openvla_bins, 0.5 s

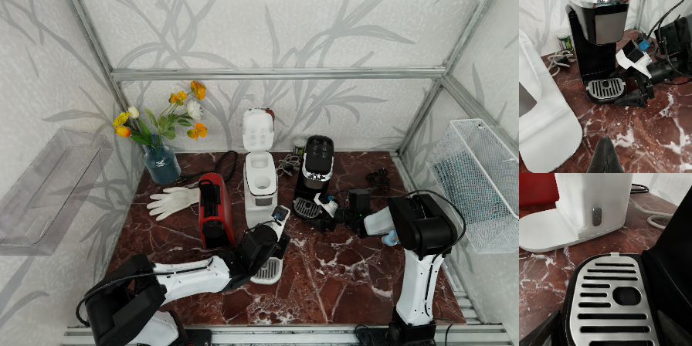R 200 146 982, -79 -5 61, 45 -72 52, 84. L 71 164 795, 52 -33 79, 83 43 -36, 0. Camera 861, -1 -65 -76

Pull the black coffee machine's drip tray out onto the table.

141 137 91 128 128 128 205 128 128 128 128 128 128 0
